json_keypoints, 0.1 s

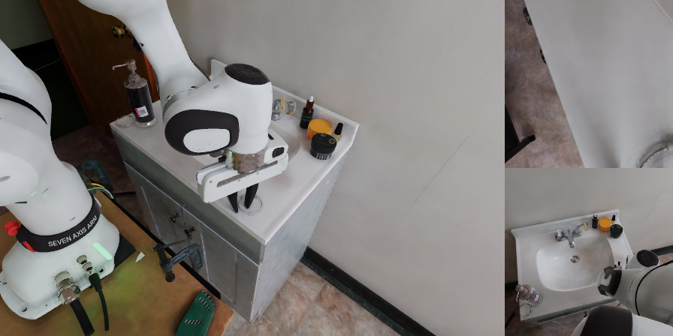R 268 -219 13, 0 -1 -100, 92 -39 0, 24. Camera -39 -440 534, 58 38 -72, 59 -80 6
{"arm": {"points": [268.6, -217.3, 132.6, 247.8, -210.2, 12.6, 288.4, -227.1, 12.7]}}

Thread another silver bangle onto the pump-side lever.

{"arm": {"points": [267.4, -216.6, 131.0, 247.0, -209.6, 11.0, 287.5, -226.3, 11.1]}}
